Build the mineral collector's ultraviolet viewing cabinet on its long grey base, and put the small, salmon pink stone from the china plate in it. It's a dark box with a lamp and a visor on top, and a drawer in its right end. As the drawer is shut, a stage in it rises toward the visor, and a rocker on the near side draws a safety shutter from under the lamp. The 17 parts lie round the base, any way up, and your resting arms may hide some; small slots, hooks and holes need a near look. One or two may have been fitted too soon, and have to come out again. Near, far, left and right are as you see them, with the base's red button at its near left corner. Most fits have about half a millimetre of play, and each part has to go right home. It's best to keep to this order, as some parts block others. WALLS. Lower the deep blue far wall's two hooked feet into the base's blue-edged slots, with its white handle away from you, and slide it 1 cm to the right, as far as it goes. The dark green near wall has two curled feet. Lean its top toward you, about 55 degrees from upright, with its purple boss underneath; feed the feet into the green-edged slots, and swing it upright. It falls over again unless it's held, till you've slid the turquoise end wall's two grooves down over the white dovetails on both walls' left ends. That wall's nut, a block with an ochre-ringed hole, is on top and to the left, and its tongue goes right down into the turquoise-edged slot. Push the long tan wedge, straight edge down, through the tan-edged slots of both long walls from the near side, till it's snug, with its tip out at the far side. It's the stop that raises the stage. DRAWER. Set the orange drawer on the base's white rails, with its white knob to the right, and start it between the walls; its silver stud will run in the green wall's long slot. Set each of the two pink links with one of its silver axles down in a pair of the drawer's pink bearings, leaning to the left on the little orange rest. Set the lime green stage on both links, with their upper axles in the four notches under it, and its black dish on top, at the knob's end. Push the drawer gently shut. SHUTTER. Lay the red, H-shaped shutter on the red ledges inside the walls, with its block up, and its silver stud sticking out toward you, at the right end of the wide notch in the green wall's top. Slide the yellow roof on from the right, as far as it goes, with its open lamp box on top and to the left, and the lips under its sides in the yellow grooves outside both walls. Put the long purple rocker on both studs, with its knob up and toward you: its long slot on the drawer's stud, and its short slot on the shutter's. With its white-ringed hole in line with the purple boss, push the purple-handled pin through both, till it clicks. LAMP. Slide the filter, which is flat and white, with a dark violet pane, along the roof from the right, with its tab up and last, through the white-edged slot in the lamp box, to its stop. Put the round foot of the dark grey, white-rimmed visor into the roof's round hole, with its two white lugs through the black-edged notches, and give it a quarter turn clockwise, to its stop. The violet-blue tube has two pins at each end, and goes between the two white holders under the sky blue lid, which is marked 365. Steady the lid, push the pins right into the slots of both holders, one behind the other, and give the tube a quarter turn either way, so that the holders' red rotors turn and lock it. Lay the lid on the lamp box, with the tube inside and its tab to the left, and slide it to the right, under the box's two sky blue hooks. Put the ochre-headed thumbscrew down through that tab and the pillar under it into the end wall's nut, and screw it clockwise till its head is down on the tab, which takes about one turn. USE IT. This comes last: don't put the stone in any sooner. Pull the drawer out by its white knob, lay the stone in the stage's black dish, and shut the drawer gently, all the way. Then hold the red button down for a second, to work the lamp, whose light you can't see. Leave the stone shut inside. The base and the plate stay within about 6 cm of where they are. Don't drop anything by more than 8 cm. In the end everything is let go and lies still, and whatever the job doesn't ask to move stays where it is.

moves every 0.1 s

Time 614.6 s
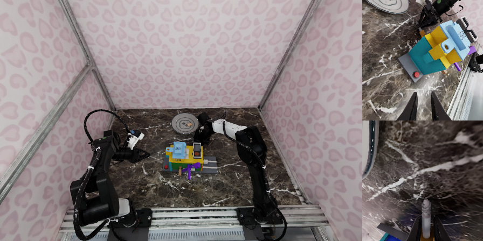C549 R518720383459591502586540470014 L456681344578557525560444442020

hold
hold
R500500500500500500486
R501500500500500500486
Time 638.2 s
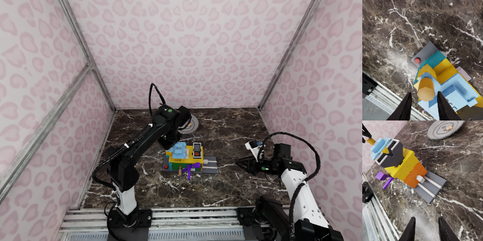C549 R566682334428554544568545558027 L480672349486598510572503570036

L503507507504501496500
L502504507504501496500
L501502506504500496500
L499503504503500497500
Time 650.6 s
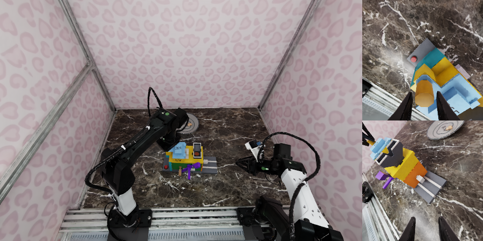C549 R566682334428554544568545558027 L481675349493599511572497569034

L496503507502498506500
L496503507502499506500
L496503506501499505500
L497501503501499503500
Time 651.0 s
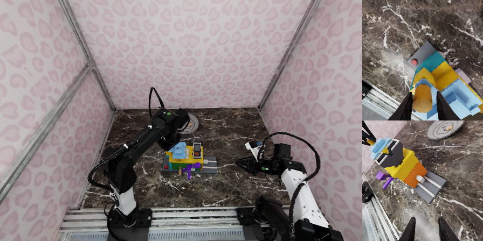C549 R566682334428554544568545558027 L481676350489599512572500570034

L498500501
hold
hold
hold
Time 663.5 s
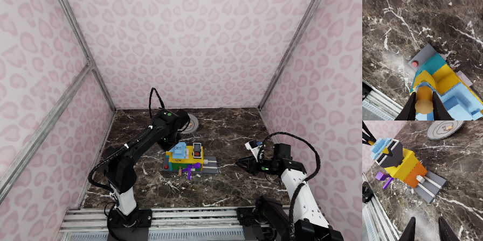C549 R566682334428554544568545558027 L480676350487598513572500570023

hold
hold
L502501503500512500500
L504501506501524499500
L504501505501532499500
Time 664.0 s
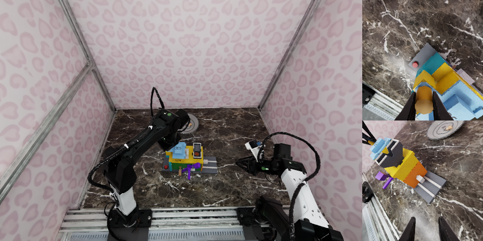C549 R566682334428554544568545558027 L480676351488598514579501562023

L504502503501534499500
L505502502500535499500
L505501501500534499500
L504501501499534499500
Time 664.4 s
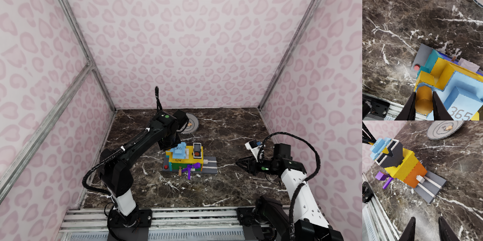C549 R566682334428554544568545558027 L481676351492598517594502534023

L504501501500534499500
L504502500499534498500
L504501500500534498500
L504502499499534498500
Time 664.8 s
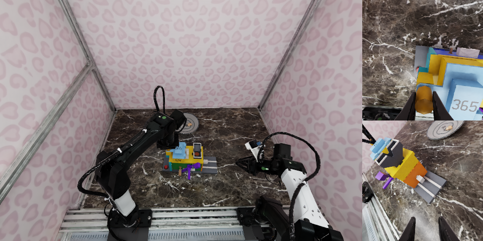C549 R566682334428554544568545558027 L481677351496598518600502508023

L504502499499534499500
L503502498499534499500
L503502498499534499500
L502502497499534499500
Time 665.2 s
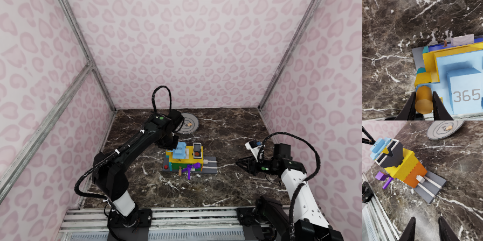C549 R566682334428554544568545558027 L481677351502598517597503475023

L502502497499535499500
L502502497499535499500
L502502496499534498500
L501502496499534499500
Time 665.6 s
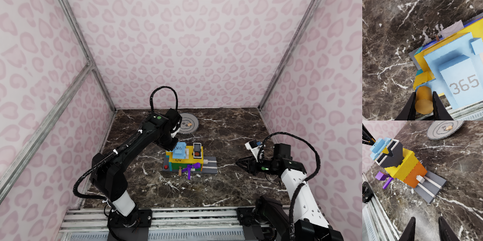C549 R566682334428554544568545558027 L481677351507599516586502450023

L501502495499534499500
L501502495499535499500
L501502495499535499500
L500502494499535499500
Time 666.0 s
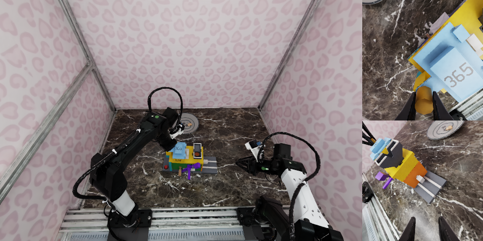C549 R566682334428554544568545558027 L481677351512598513566501425024

L500502494499536500500
L500502494499537500500
L500501495499537501500
L499501495498537501500
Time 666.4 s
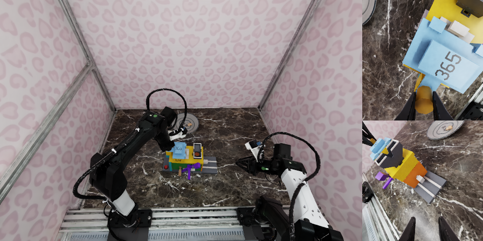C549 R566682334428554544568545558027 L481677350515598509540503408023

L499501495498536501500
L500501496497532500500
L500500497498528499500
L501500499498521499500
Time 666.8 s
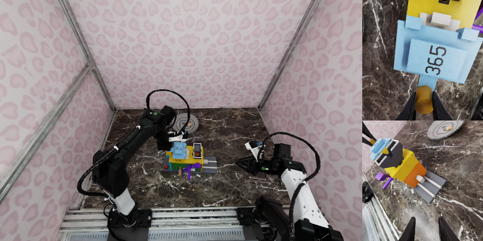C549 R566682334428554544568545558027 L481677350516599504515502401023

L501500500498515499500
L501500500498510499500
L501500500499507499500
L501499500499506499500
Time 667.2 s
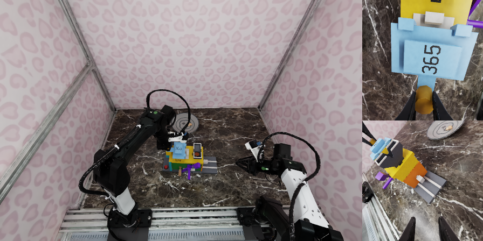C549 R566682334428554544568545558027 L481677350516599503508501400023

L501499500499505499500
L501499500499504499500
L501499500499503499500
hold
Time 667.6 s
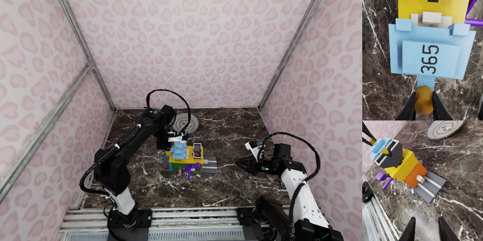C549 R566682334428554544568545558027 L481677350516599501505501400023

hold
hold
hold
hold
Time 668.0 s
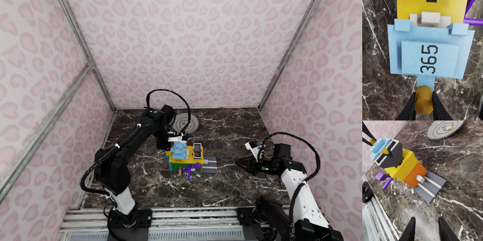C549 R566682334428554544568545558027 L481677350516599501504500400023

L501499500500500499514
L501500500500500499511
L501500500500499499505
hold
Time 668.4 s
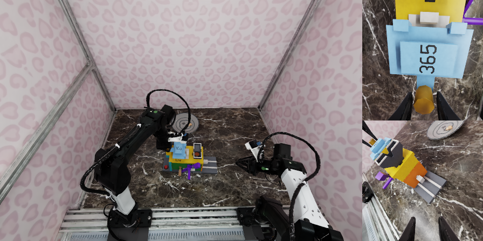C549 R566682334428554544568545558027 L481677350517599501502500400034

hold
hold
hold
L501499503500483500500
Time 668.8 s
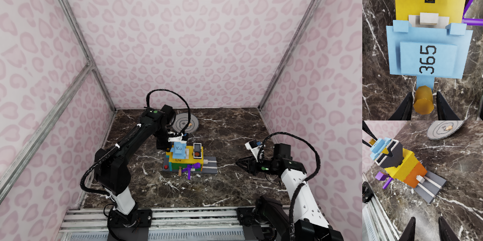C549 R566682334428554544568545558027 L481677350517599500504500400034

L502499507500467499500
L501499506500458499500
L499499504501455500500
L496499501501455501500
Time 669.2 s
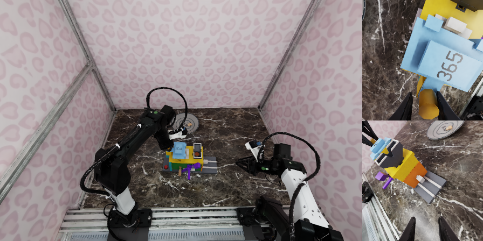C549 R566682334428554544568545558027 L481678351516599503540496408034

L496495500503455501500
L496494500504455501500
L496494500504455501500
L495496501503454502500
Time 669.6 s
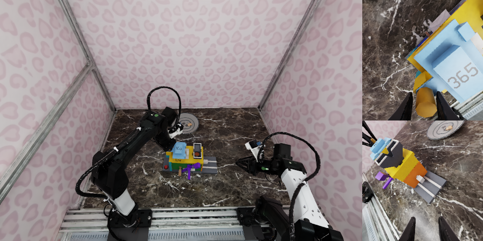C549 R566682334428554544568545558027 L481678351512599509574497433034

L495496501503454502500
L494497501504454502500
L493496500504455502500
L493496500504455502500
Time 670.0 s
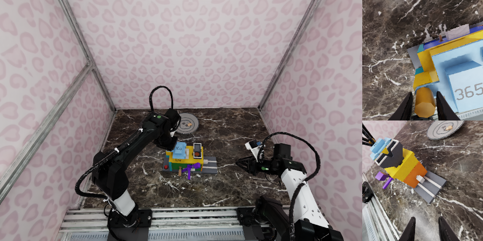C549 R566682334428554544568545558027 L481678350507599512595497469034

L493496499504455502500
L493496498503455503500
L492496498503455503500
L492496499503455504500
